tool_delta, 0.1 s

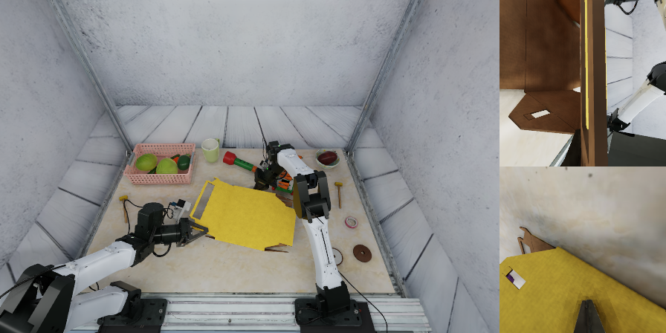R 27 829 600, -57 81 -12, 82 57 -7, 0. L -149 742 364, 89 36 27, 40 -91 -8, 2. Camera 875, 0 75 66, 100 -1 0

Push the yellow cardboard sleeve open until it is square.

R476501518500488504500 L509502502499504500498
